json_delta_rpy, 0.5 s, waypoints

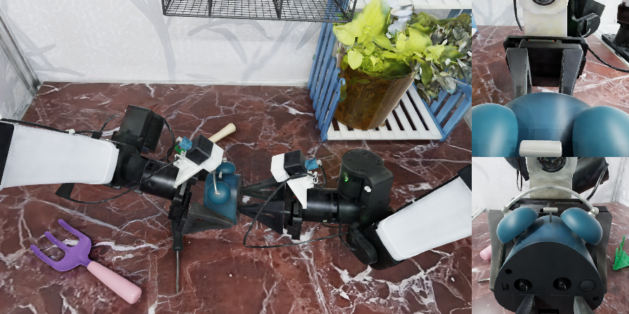R 325 7 93, 14 98 -11, 99 -14 -3, 34. L 325 42 95, -14 -95 -28, -99 13 5, 88. Camera 25 37 570, 64 -1 -77, 0 -100 2

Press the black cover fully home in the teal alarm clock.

{"right": {"position": {"x": -5.4, "y": -20.4, "z": 0.5}, "rotation": {"roll": -0.2, "pitch": 0.9, "yaw": 0.8}}, "left": {"position": {"x": 0.0, "y": -0.1, "z": 1.1}, "rotation": {"roll": -0.7, "pitch": -0.4, "yaw": -0.8}, "grip": 0.76}}
